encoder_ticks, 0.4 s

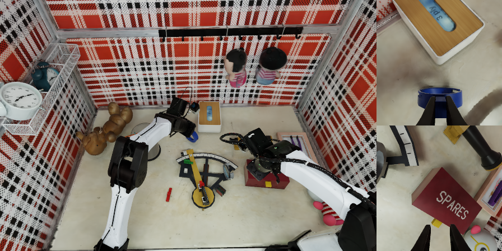R joints 28 80 62 -55 18 -13, 287 -217 148, 37 -16 -92, 54 -77 35, 26. L joints -23 131 107 -29 10 13, 528 42 93, 46 -40 -79, -65 -76 1, 11. Camera -124 52 898, 64 0 -77, -1 -100 -1
2366,2963,2751,1417,2256,1903,26,1783,3540,3267,1715,2165,2198,11

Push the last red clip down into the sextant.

2445,3072,2874,1384,2302,1717,27,1782,3528,3318,1649,2160,2196,0
